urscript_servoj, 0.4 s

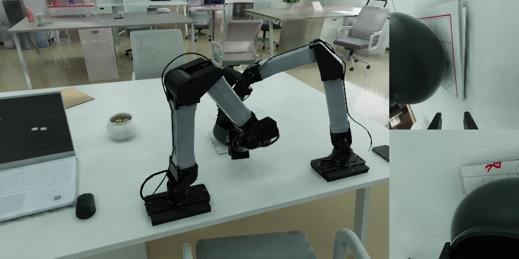R joints 49 112 84 -37 -10 66, 279 65 99, 14 44 -89, -21 -86 -46, 8. L joints -83 90 40 -27 -47 20, 159 59 61, 75 -6 -66, -65 9 -75, 24. Camera -555 434 631, 81 -26 -53, -30 -95 1
servoj([0.8615, 1.9480, 1.4693, -0.6451, -0.1755, 1.1507]) # right
rq_move(234) # right
servoj([-1.4404, 1.5789, 0.7054, -0.4676, -0.8239, 0.3469]) # left
rq_move(190) # left

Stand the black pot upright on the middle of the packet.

servoj([0.8582, 1.9559, 1.4943, -0.6851, -0.1769, 1.1607]) # right
rq_move(255) # right
servoj([-1.3853, 1.3500, 0.7603, -0.7651, -0.6675, 0.3667]) # left
